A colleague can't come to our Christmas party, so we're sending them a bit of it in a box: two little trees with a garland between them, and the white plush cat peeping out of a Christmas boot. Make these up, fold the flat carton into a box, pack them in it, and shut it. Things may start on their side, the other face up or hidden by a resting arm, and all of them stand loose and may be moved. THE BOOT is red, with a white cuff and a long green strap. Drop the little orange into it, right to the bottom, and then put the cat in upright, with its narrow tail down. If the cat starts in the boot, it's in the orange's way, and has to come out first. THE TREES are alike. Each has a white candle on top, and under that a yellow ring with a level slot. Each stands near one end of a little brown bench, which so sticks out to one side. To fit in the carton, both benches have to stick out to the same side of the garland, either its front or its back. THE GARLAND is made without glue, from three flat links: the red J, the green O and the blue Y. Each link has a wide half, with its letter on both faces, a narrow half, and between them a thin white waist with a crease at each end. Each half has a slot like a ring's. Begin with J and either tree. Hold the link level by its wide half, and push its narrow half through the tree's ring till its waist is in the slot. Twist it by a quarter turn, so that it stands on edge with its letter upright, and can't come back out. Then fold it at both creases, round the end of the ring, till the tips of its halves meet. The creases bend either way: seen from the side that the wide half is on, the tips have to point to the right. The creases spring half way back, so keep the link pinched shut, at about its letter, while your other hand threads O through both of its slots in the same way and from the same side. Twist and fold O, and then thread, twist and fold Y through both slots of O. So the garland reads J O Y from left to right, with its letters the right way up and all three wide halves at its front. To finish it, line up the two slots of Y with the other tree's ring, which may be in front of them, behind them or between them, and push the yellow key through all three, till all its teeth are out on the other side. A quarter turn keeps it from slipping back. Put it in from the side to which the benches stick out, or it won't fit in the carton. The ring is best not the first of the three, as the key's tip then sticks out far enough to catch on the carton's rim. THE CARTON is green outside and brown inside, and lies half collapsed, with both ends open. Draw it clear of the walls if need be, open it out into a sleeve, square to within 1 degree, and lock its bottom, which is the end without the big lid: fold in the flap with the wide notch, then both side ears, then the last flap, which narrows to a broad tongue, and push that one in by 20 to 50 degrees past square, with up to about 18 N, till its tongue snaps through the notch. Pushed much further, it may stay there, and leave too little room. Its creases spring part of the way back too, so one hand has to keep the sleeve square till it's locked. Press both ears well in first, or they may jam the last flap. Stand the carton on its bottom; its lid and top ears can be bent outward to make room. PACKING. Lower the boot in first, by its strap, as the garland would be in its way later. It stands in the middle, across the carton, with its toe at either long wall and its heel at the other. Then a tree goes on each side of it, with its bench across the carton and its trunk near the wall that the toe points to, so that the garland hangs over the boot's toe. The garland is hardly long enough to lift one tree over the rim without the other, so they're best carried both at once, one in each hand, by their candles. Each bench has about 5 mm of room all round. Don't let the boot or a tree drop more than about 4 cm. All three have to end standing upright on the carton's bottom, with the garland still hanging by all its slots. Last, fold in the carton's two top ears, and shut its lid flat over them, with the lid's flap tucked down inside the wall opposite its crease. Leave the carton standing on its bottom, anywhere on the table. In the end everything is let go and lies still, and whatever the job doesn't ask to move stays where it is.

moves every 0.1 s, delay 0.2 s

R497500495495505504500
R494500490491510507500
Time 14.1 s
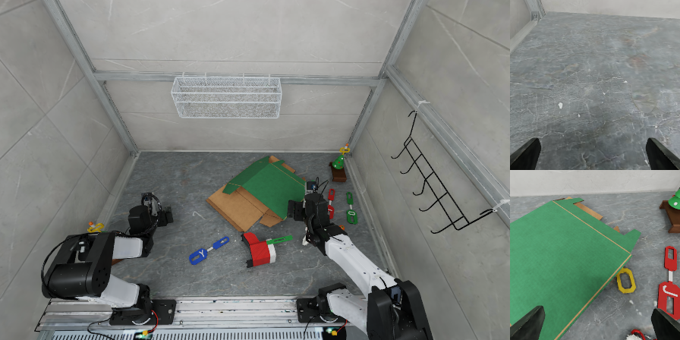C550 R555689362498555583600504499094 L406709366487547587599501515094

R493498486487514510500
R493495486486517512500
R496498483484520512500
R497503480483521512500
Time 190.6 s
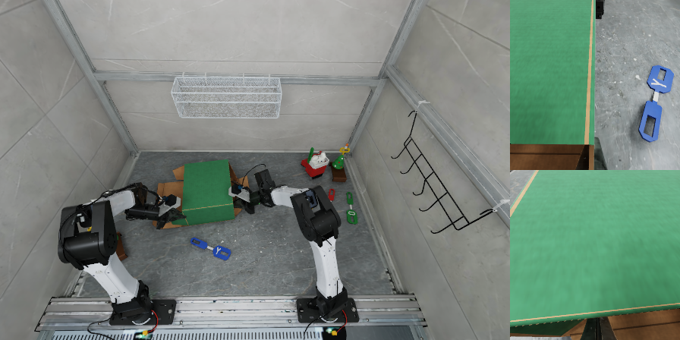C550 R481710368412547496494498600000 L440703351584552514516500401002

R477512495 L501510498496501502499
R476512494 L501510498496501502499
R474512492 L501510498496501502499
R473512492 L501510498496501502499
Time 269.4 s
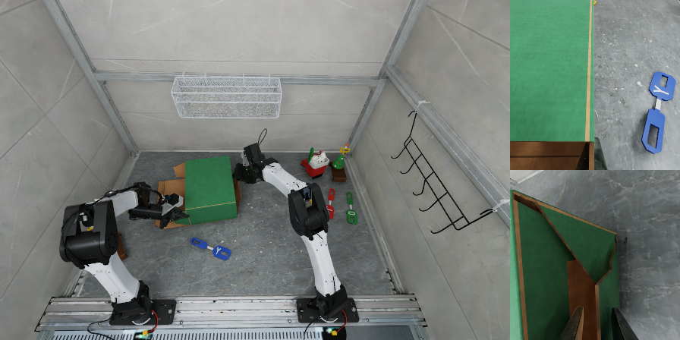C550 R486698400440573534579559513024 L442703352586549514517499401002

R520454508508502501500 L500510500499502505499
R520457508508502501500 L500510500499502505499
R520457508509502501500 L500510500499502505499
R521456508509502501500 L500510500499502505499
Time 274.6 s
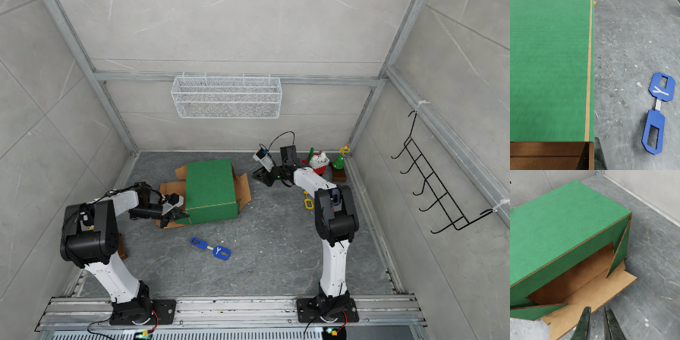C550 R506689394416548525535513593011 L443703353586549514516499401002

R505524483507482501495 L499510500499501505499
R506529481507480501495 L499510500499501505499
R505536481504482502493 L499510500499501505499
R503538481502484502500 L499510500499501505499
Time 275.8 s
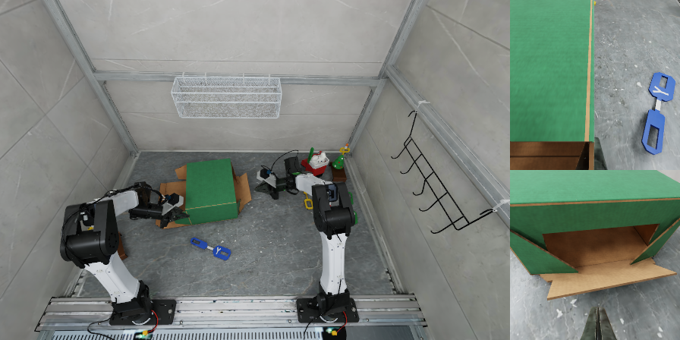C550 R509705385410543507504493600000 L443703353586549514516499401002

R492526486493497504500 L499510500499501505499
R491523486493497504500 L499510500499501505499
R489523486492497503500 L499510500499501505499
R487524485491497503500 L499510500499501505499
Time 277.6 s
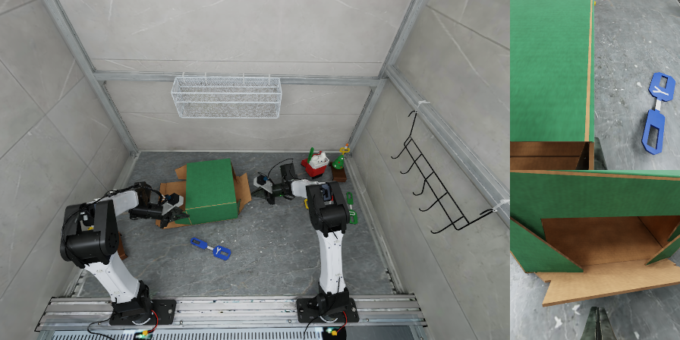C550 R505711384409541506502492600000 L443703353586549514516499401002

R497512489493498502500 L499510500499501505499
R497512489493498502500 L499510500499501505499
R497511490493498502500 L499510500499501505499
R497511490493498502500 L499510500499501505499
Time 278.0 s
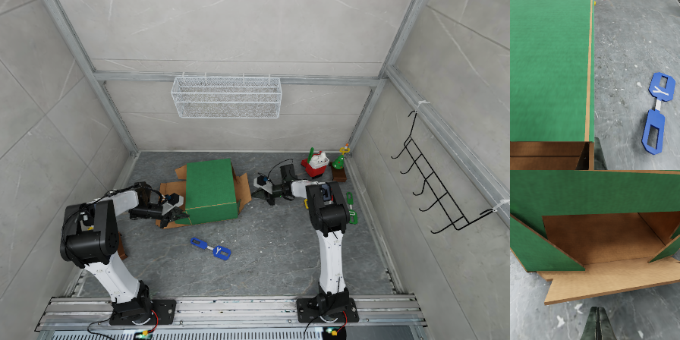C550 R505712383409541505503493600000 L443703353586549514516499401002

R497511490493498501500 L499510500499501505499
R497511490493498501500 L499510500499501505499
R497511490493498501500 L499510500499501505499
R498511491494499501500 L499510500499501505499
R498511491494499501500 L499510500499501505499
R498510492494499501500 L499510500499501505499
R498509492495499501500 L499510500499501505499
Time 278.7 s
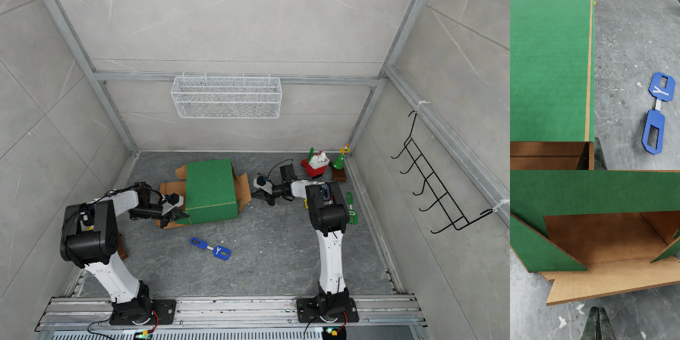C550 R505712383409541504502494600000 L443703353586549514516499401002

R498509492495499501500 L499510500499501505499
R498509492495499501500 L499510500499501505499
R499508493495499501500 L499510500499501505499
R494504491495499502500 L500510500499501505499
R490499490495499501500 L500510500499501505499
R486494490496499501500 L501510499499501505499
R484488492 L501510499499501505499
R487485494499500502500 L502510500499501505499
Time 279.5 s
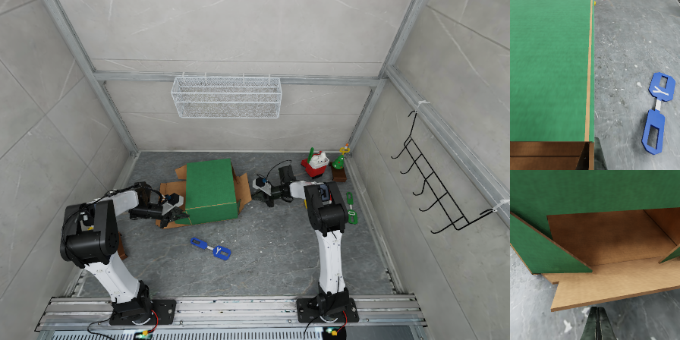C550 R502713381409541502501498600000 L443703353586549514516499401002

R490483495500500503500 L503510500499501505499
R491480496502499504500 L505510500499501505499
R488476495503497506500 L505510500499501505499
R486473494504496507500 L506510500499501504499
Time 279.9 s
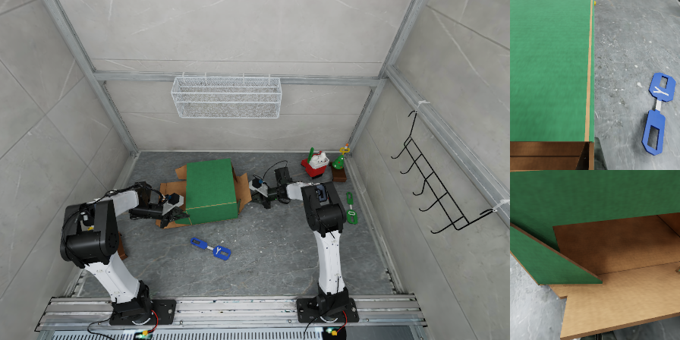C550 R500714379409541500501502600000 L443703353586549514517499401002

R484471492504495508500 L507510499499502504499
R482469490505494509500 L506510499499502504499
R481467488505493510500 L505510498499502504499
R482467488505493510500 L504510498499501504499
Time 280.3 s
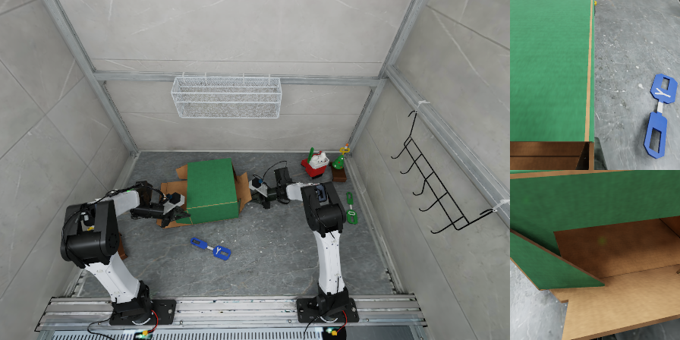C550 R499713379408539500501502600000 L444703353586549514517499401002

R481465488505493511500 L504510498499502504499
R479464488505492512500 L504510498499502504499
R478462487505492513500 L504511498499502504499
R477461487506492513500 L504510498499502504499
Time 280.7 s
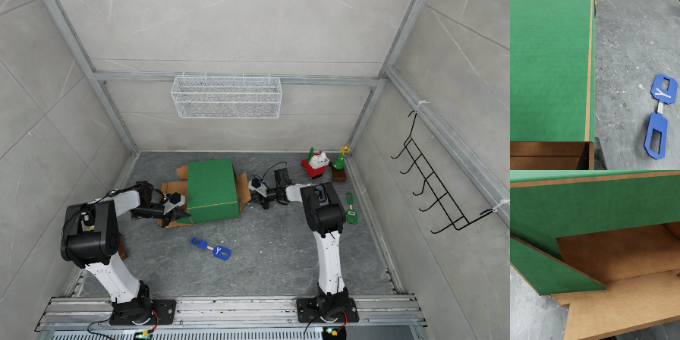C550 R499713379407538501502503600000 L444703353586549514517499401002

R477461487506492513500 L504510498499502504499
R478461487506492513500 L504511498499502504499
R478462488506492513500 L504511498499502504499
R477462488506492514500 L504510498499502504499
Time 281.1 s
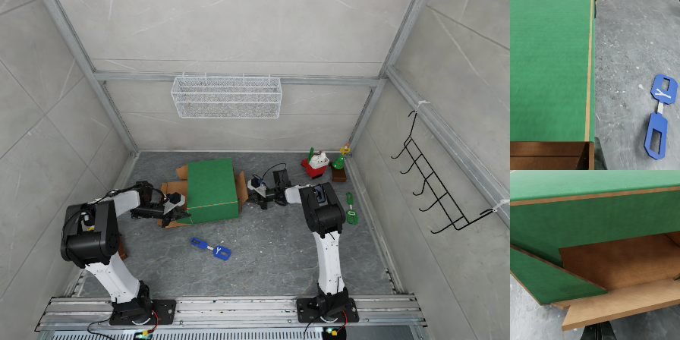C550 R496712378406533502503504600000 L444703353586549514517499401002

R475461488507492514500 L504510498499502504499
R474461488508492515500 L504511498499502505499
R474462489509492515500 L504510498499502505499
R475464490509492515500 L503510497499502505499
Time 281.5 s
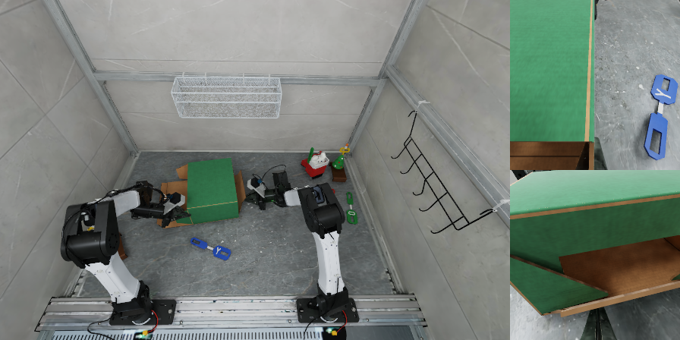C550 R494710378404529503505506600000 L444703353586549514517499401002

R476466490509492515500 L503510497499502505499
R481472490508492512500 L503510497499502505499
R486480491506493508500 L503510497499502505499
R490487491504494505500 L503510497499502505499
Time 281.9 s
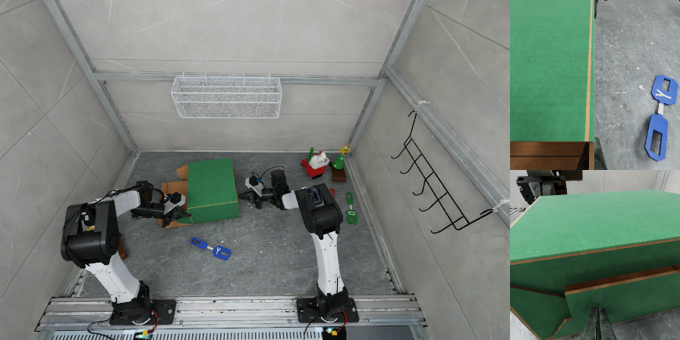C550 R490704377402519502503502600000 L444703353586549514517498401002

R491490492503495504500 L503510497499502505499
R491491492503495504500 L503511497499502505499
R491491492504495504500 L503511497499502505499
R491493492504496503500 L503510497499502505499
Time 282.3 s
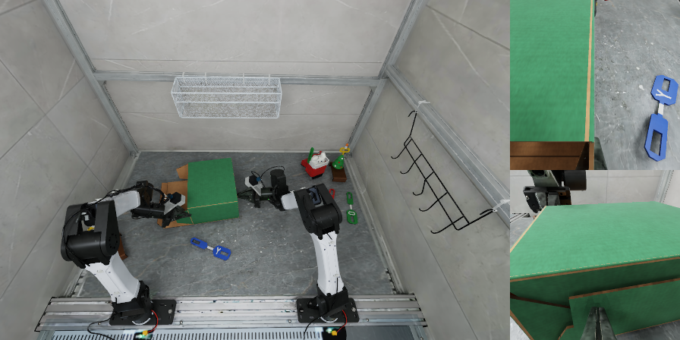C550 R489703377401517501502501600000 L444703353586549514517498401002

R492493492504496503500 L503511497499502505499
R492494492503496503500 L503511497499502505499
R492494492503496502500 L503511497499502505499
R486494492503496503500 L502510498499502505499
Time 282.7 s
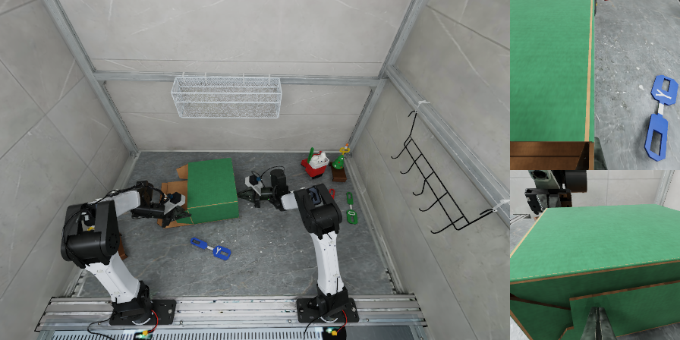C550 R489702377401516501501501600000 L444703353586549514517498401002

R480494491503497503500 L502509498499502505499
R475494490503497503500 L502509498499502505499
R471494490503497503500 L502509499499502505499
R466494489503498503500 L501508499499502505499
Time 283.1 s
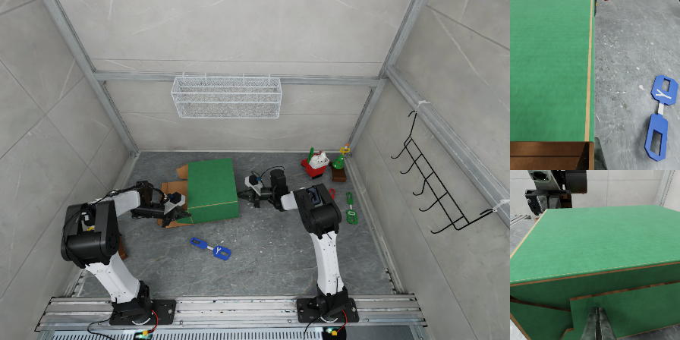C550 R489702377401515501502501600000 L444703354586549514517498401002

R461494488504498502500 L501508499499502504499
R459494486504497502500 L501508500498502504499
R458493486503497502500 L501508500497502504499
R455493484503496503500 L502508500495503503499
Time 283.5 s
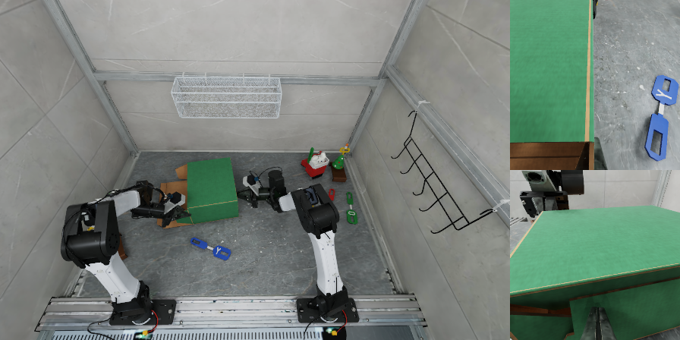C550 R486703378401515505505501600000 L444703354586550514518498402002

R452494482503495503500 L503508500495503503499
R452493481503495503500 L504508499494503503499
R455492481503495503500 L504508499495504503499
R461489483504495504500 L504508498496504503499
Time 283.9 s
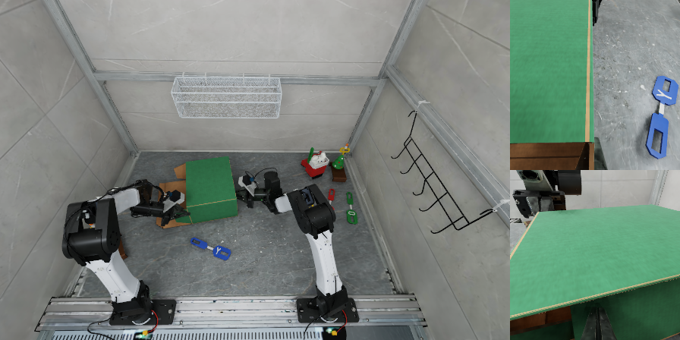C550 R480704378401515506506502600000 L443703355586550513518494402002

R472492487503496503500 L505508498497504503499
R481495491502497502500 L505508497498503504499
R483494491503497502500 L505508495501503504499
R482494491503497502500 L505508494503503505499
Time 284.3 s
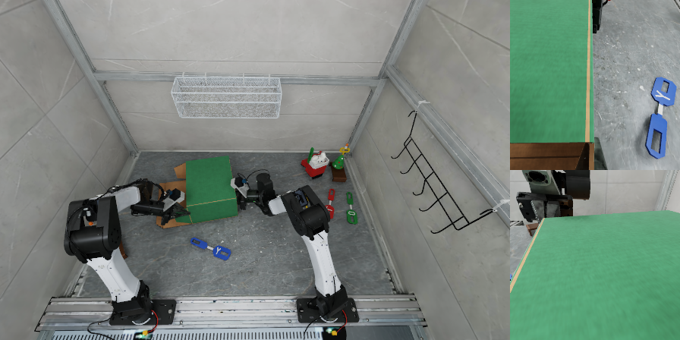C550 R475703376401514504504501600000 L443703355586549512518492402002

R483494491503497502500 L505508493505503505499
R483494491503497502500 L506508492507503505499
R483494491503497502500 L506508491508503505499
R483494492503497502500 L506508491508503506499
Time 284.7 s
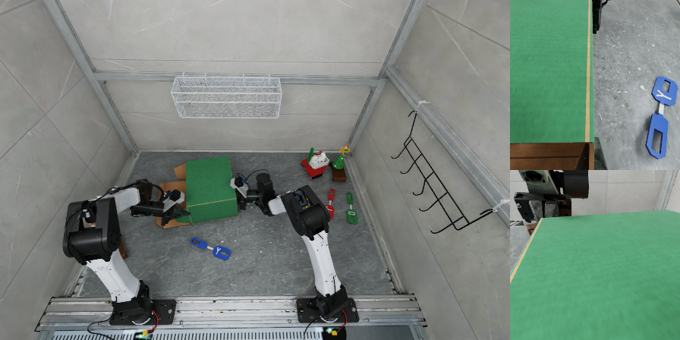C550 R475703375401514504505501600000 L443703355586550514518496402002

R484494492503497502500 L505508494503503505499
R484493492503497502500 L505508497499504504499
R484493492503497502500 L504508498496504504499
R484493492503497502500 L504508499494504503499
